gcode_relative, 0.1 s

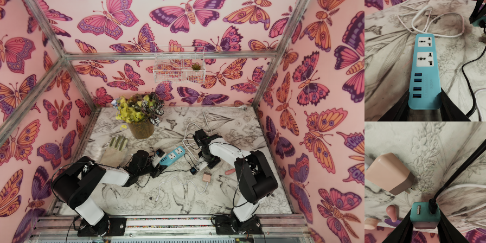R 283 -204 45, 13 -17 -98, 80 60 0, 40. L 292 51 21, 49 -63 -60, -79 -62 0, 50. Camera -120 -58 888, 63 0 -77, -1 -100 -1

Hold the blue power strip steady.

T1 G91 G1 X2.0 Y4.1 Z6.0 A2.1 B-2.3 C-2.7 S27.8
T2 G91 G1 X0.3 Y-0.2 Z-0.9 A0.0 B0.0 C0.0 S40.1
